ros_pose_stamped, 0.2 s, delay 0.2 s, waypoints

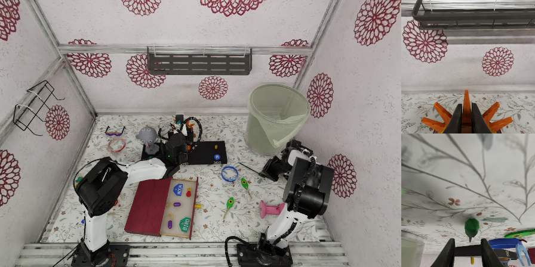R 336 -367 35, 28 36 -89, -80 60 -1, 31. L 467 14 239, 100 1 0, 1 -100 -3, 10. Camera -134 -58 887, 64 -1 -77, -1 -100 1
right_pose: {position: {x: 0.3365, y: -0.3669, z: 0.0351}, orientation: {x: -0.436, y: 0.869, z: 0.100, w: 0.212}}
right_gripper: {position: 0.0314}
left_pose: {position: {x: 0.4674, y: 0.0138, z: 0.2393}, orientation: {x: -0.707, y: 0.008, z: -0.707, w: 0.013}}
left_gripper: {position: 0.0103}

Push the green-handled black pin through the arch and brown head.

right_pose: {position: {x: 0.3348, y: -0.3609, z: 0.0227}, orientation: {x: -0.438, y: 0.869, z: 0.103, w: 0.205}}
right_gripper: {position: 0.0301}
left_pose: {position: {x: 0.4676, y: 0.0139, z: 0.2392}, orientation: {x: -0.708, y: 0.006, z: -0.706, w: 0.010}}
left_gripper: {position: 0.0000}
